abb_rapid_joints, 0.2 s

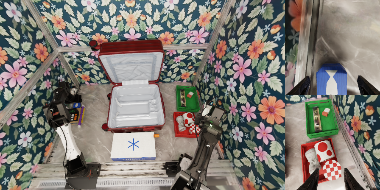R joints -35 51 53 -48 -11 -11, 236 -430 221, 66 -24 -71, -34 -94 1, 44. L joints 22 138 119 -49 5 14, 517 506 42, 35 7 -94, 13 -99 -3, 79. Camera -135 -72 897, 64 0 -77, -2 -100 -2
T_ROB_R: MoveAbsJ [-34.7,50.6,53.0,-47.5,-11.5,-10.6], vmax, fine, tool0;
T_ROB_R: g_MoveTo 43.7;
T_ROB_L: MoveAbsJ [22.5,137.6,118.8,-49.2,5.4,14.4], vmax, fine, tool0;
T_ROB_L: g_MoveTo 78.8;

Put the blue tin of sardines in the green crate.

T_ROB_L: MoveAbsJ [22.8,139.4,116.9,-46.7,5.4,14.0], vmax, fine, tool0;
T_ROB_L: g_MoveTo 79.6;
